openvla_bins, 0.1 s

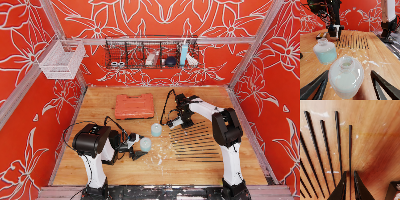R 213 170 988, 1 66 76, -28 -72 63, 17. L -34 256 874, 97 -3 26, 20 72 -66, 92. Camera 877, 0 -65 -76

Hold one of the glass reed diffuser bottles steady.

128 128 128 128 128 128 45 128 128 128 128 128 128 255
